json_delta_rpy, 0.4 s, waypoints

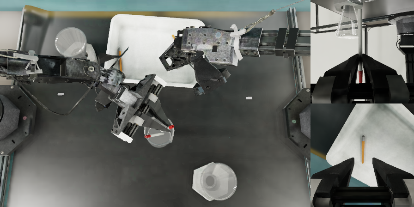R 186 -76 90, 32 -6 -94, -49 84 -22, 30. L -46 -17 194, -42 -75 -51, 87 -49 0, 4. Camera -161 -1 813, 26 1 -96, 2 -100 -1

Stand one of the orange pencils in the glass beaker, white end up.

{"right": {"position": {"x": 18.8, "y": -7.6, "z": -34.8}, "rotation": {"roll": -0.6, "pitch": 0.1, "yaw": -1.5}, "grip": 0.45}, "left": {"position": {"x": 12.2, "y": -5.2, "z": -10.3}, "rotation": {"roll": -0.6, "pitch": 0.1, "yaw": 0.5}, "grip": 0.00}}
